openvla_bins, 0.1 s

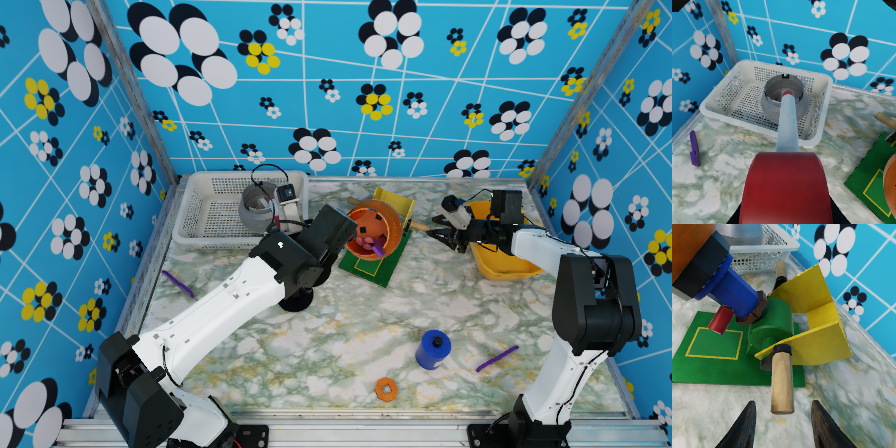R 251 7 962, -76 -8 65, 45 -79 42, 41. L -100 13 755, -34 -32 88, 93 -25 27, 39. Camera 876, 2 -62 -78

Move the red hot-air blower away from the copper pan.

128 128 128 128 128 128 112 129 126 125 127 128 130 0
